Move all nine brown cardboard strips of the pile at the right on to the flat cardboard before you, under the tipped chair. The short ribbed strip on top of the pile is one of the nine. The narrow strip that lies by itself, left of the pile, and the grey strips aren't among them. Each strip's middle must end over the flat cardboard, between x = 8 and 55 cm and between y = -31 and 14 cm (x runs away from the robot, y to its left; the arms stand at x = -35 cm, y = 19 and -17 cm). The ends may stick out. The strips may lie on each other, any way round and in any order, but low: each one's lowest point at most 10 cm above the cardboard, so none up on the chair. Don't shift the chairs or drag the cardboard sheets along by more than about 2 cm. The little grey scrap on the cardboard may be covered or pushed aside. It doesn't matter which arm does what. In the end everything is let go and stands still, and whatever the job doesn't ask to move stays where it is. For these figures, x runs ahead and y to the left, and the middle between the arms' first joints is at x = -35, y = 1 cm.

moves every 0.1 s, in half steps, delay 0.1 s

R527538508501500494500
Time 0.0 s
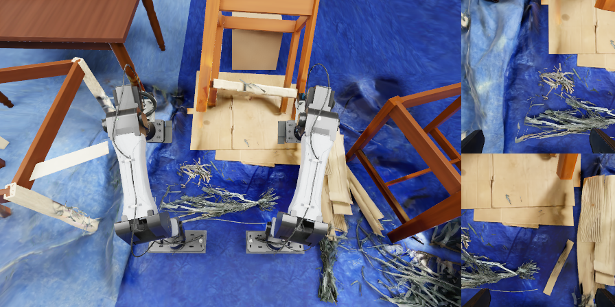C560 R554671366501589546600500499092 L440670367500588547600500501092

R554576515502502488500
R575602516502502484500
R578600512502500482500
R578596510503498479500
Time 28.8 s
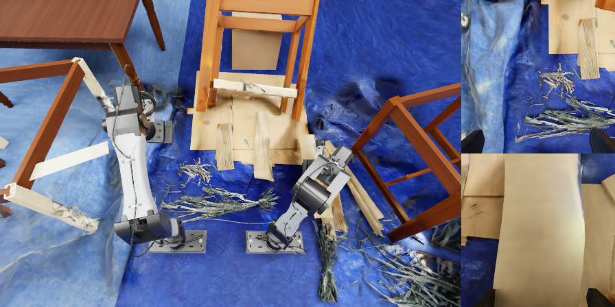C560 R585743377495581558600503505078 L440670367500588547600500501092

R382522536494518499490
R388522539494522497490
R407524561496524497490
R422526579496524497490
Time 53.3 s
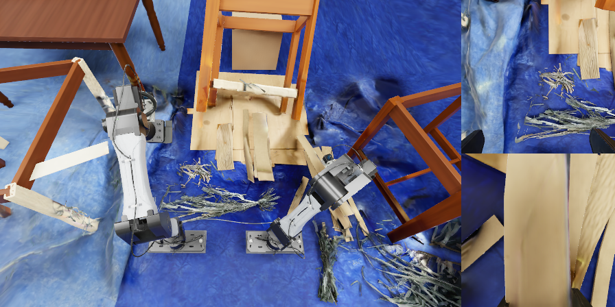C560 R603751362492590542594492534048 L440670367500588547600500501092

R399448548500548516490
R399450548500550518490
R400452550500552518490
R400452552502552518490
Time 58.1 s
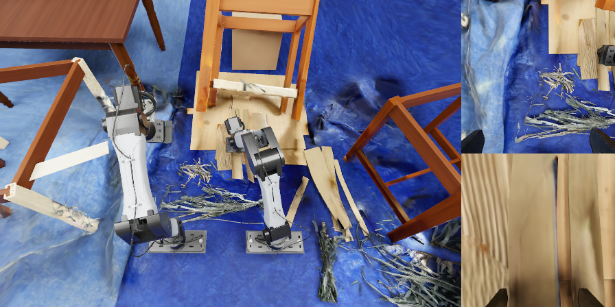C560 R510761409502590543600498500063 L440670367500588547600500501092

R508506497
R504502497
R501502496
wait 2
R498460512508500503500
R493420527519500506500
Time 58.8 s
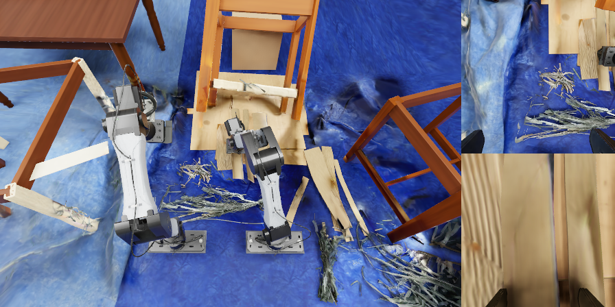C560 R511762408504591541600496499063 L440670367500588547600500501092

R538416499519498504500
R581418469516494502500
R619442438510492499506
R627466423504488497506
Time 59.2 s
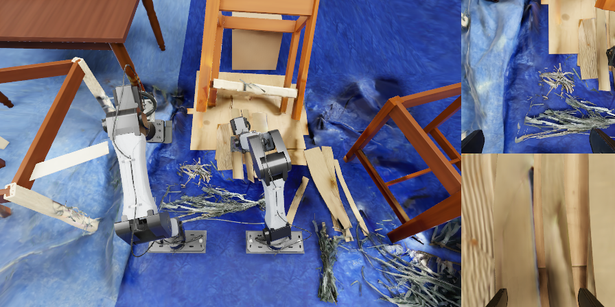C560 R519753405504588547600497496064 L440670367500588547600500501092

R614474418502482500505
R606472419502478500500
R605468424504476499505
R603470424504474499500
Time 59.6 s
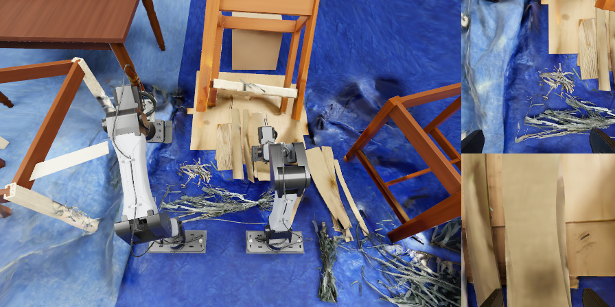C560 R542751391507589545600494496071 L440670367500588547600500501092

R601472424506474499505
R599476424506472499500
R598480420506470501505
R596484419508466501500
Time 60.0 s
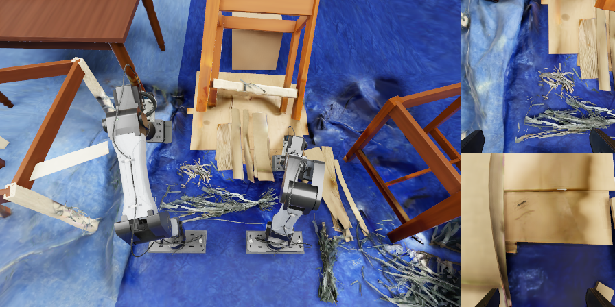C560 R564748378507589545600493498077 L440670367500588547600500501092

R594484421512464500506
R589484426516462498505
R590484430518460498507
R590482436520460497505
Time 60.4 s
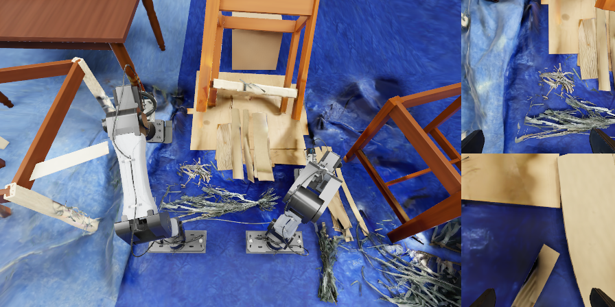C560 R585748362504589544600494502085 L440670367500588547600500501092

R600478444520464495500
R607476452521468493500
R588514466519472491500
R568554479519474491500
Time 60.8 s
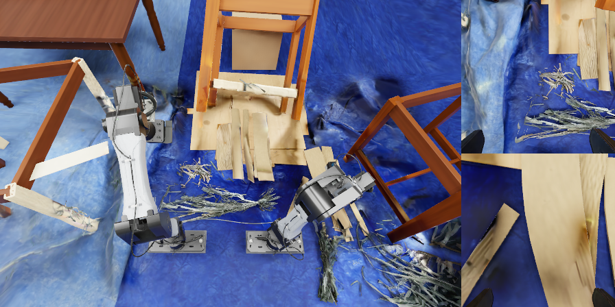C560 R603748349500589546600496508088 L440670367500588547600500501092

R528560496516478496500
R507540505514484496500
R504506516515488494500
R498494514514490498500
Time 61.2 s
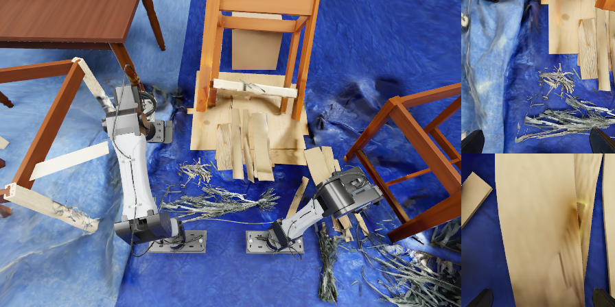C560 R610758345498588548599494515088 L440670367500588547600500501092

R493494511512492500500
R493492511512494500500
R495490511510494501500
R495490511510496501500
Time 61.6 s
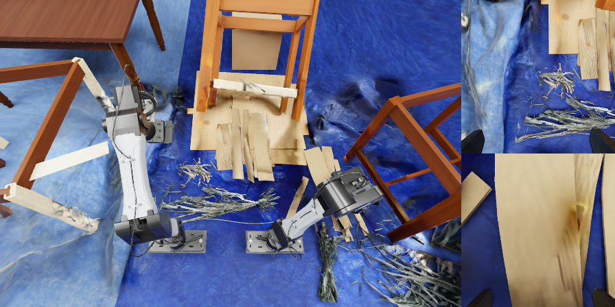C560 R610758346498587549598493516088 L440670367500588547600500501092

R495492509510496501500
R497494506508498501500
R498496502
hold
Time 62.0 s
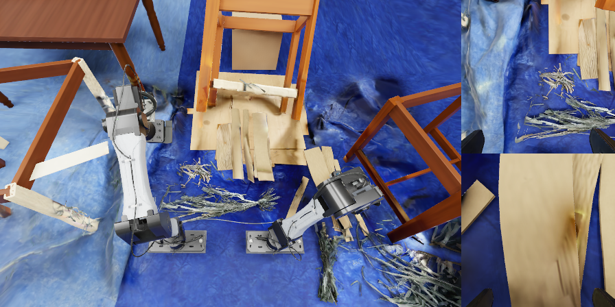C560 R609757347497585553598492518088 L440670367500588547600500501092

hold
hold
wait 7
R504514501
R508528501
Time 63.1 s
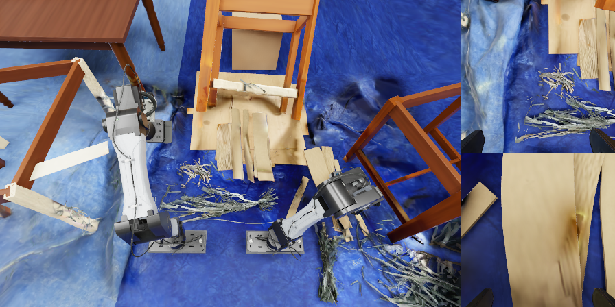C560 R609757347497584553598492518088 L440670367500588547600500501092

R504538499
R498538498
R500522498
R498512498
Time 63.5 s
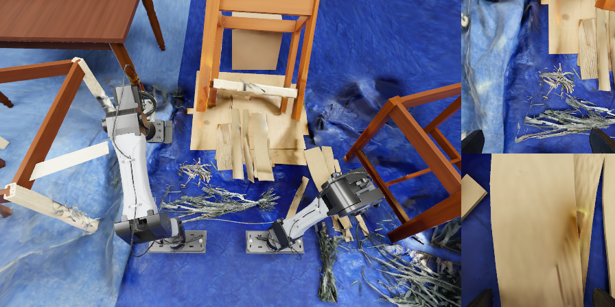C560 R610762347498584554598492518088 L440670367500588547600500501092

R498508498
R498508498
R498508498
R498508498
R498506498498500500463
R500504500498500500463
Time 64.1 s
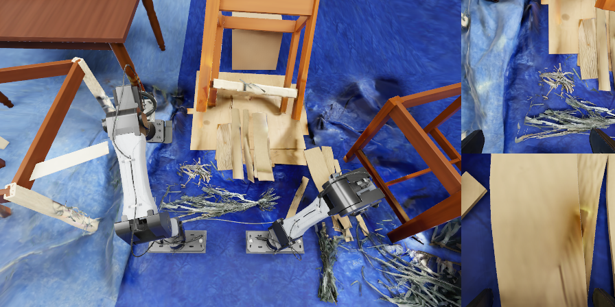C560 R610763347497584553598492518078 L440670367500588547600500501092

R500502500498500500482
R500502500498500500483
R500502500498500500483
hold
R520456514506500487490
R538410527517500476490
R499390536517500476490
R449384543514500482490
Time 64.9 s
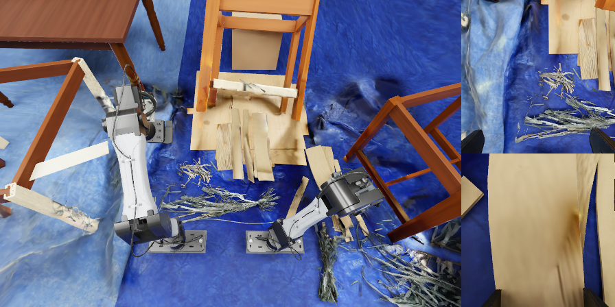C560 R612758348502583555598487517068 L440670367500588547600500501092

R403418557506506499490
R390446567500514512490
R393468573493524521490
R399476576491532523490
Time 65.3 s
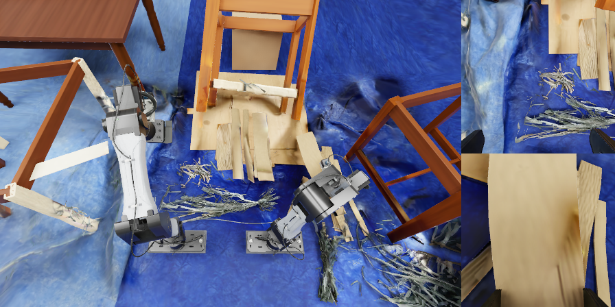C560 R597746358502582558597484519068 L440670367500588547600500501092

R403480575489538526490
R405482573489542526490
R445482546494536517490
R487478526499530508490
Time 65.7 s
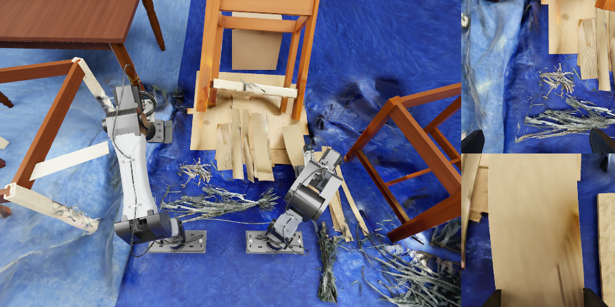C560 R578746371497586551599497511068 L440670367500588547600500501092

R514474514504522499490
R514472514506514497490
R512472517505508495490
R510472517507504495490
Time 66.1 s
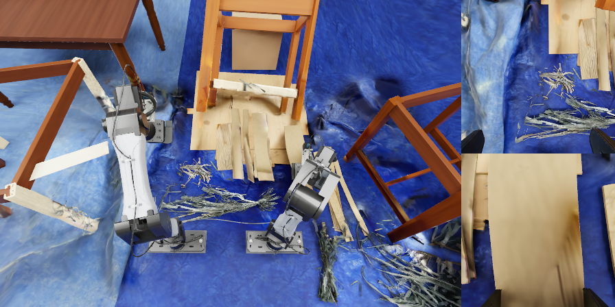C560 R577746371499587549600501501068 L440670367500588547600500501092

R508472517507502495490
R506478513506500497490
R503488508
R500498502
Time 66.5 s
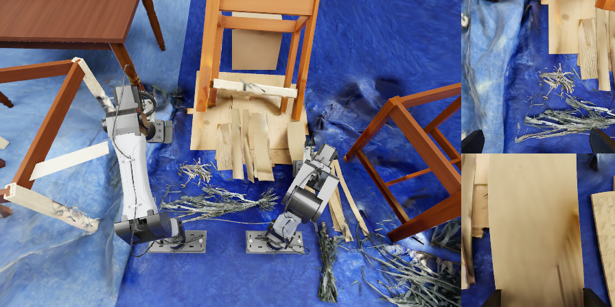C560 R579743373501586551600499499068 L440670367500588547600500501092

hold
hold
R448506521502498500490
R396512540502496498490
R359522549
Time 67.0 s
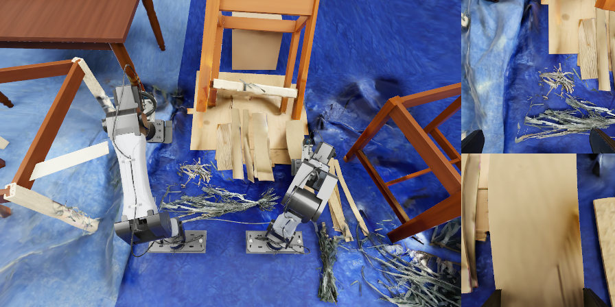C560 R574742377501585553600497502068 L440670367500588547600500501092

R355536533496508503490
R367542530494516503490
R372552527490518501490
R377554528488520502490
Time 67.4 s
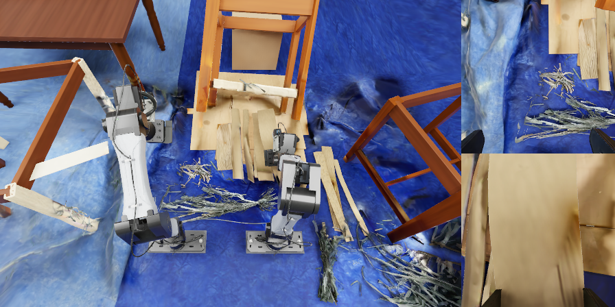C560 R546743387497583556599497510068 L440670367500588547600500501092

R379538546494522499490
R381526560500522498490
R383528560500520498490
R386536553497520496490
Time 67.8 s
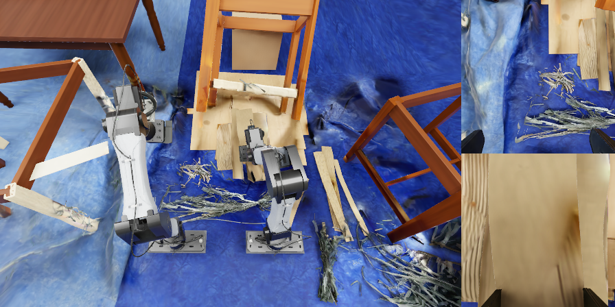C560 R521747395497584554600498510068 L440670367500588547600500501092

R384538552497518496490
R396556550499516496490
R407576547499514496490
R457576524497514494490
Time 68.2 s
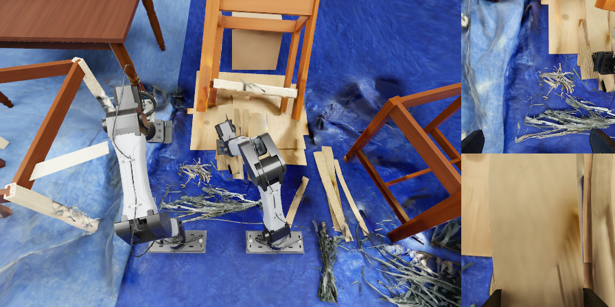C560 R498752405497584554600499507068 L440670367500588547600500501092

R495564505497512492490
R516540500499512494490
R519528506501510494490
R517526504499506494516
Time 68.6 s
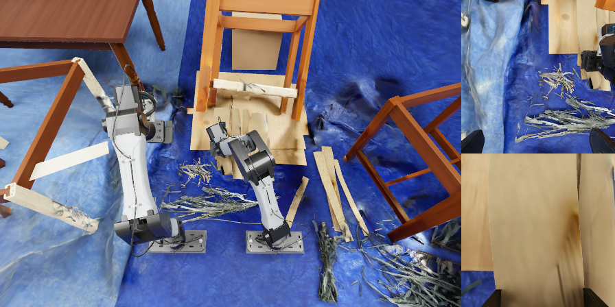C560 R493758406499585553600498504068 L440670367500588547600500501092

R514528502499506494516
R514526502499504494512
R514528502499504494500
R514528500499504494500
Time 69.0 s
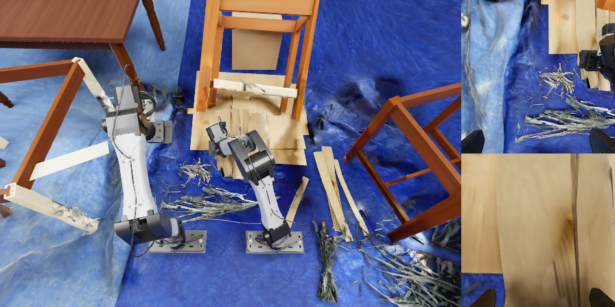C560 R493758406500585553600498503083 L440670367500588547600500501092

R516528500499504494500
R516522498497504494500
R510514499
R506506499
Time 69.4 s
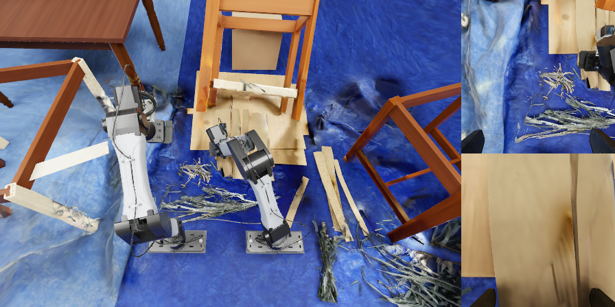C560 R494761406502585553600496502083 L440670367500588547600500501092

hold
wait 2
R496458513509500505500
R492418527519500510500
R538416501517498508500
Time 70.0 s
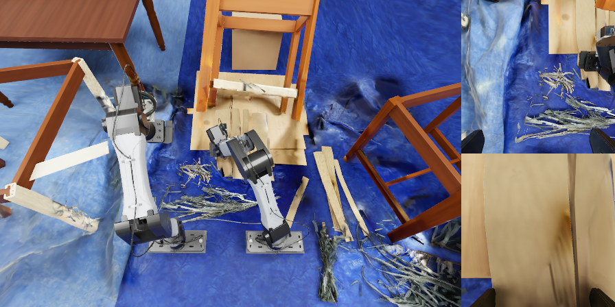C560 R494761406503585553600496502083 L440670367500588547600500501092

R587420474513498504500
R631448440502496498495
R640474427495490495495
R629484420493486495495
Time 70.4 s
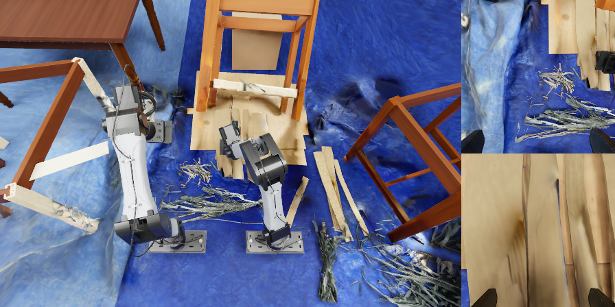C560 R509752403504581558600497498080 L440670367500588547600500501092

R621480422496482497500
R617478424496480497500
R619480422496480497500
R615482422496478497494
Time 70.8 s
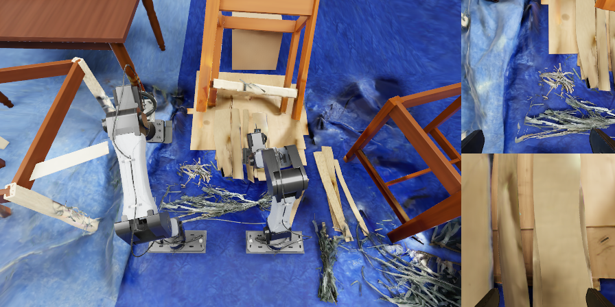C560 R534750391507583555600493497077 L440670367500588547600500501092

R611484421496476497494
R609488421496474497494
R606492417496472497500
R604496418498470498495
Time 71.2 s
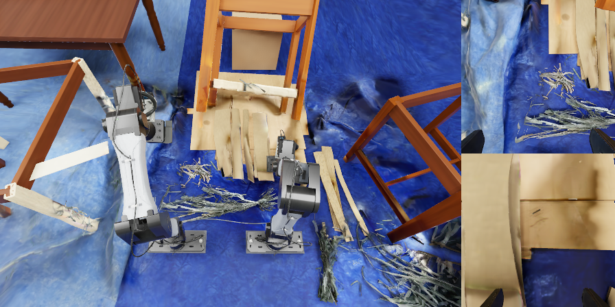C560 R558747379510585552599490497069 L440670367500588547600500501092

R598496420500468498500
R597498425504466497494
R594498429506466497495
R597496437508464497494
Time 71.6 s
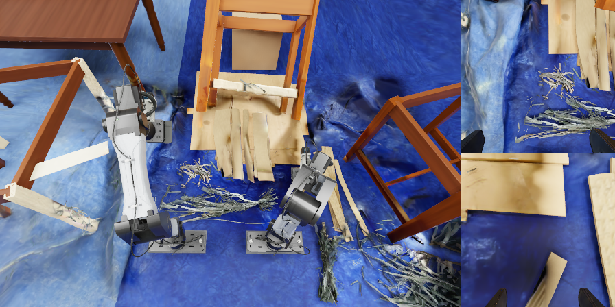C560 R581748365511587549599488499063 L440670367500588547600500501092

R602496446509464495500
R609492453511466494500
R611492451513470494500
R586528466514474496500
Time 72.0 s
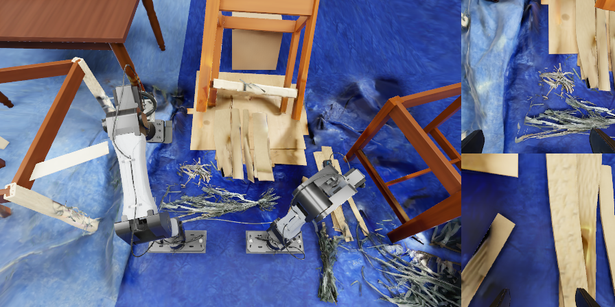C560 R602750352508588547599489504058 L440670367500588547600500501092

R564562479514476496500
R520566495512478500500
R499546504512482500500
R494510513514486498500
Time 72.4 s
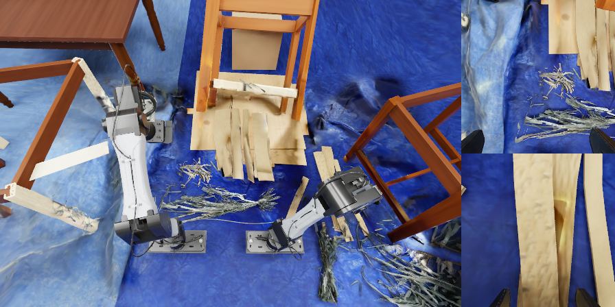C560 R614761346506587548599488509058 L440670367500588547600500501092

R490496513512490500500
R487492510510492503500
R487492510510492503500
R489492510510492503500
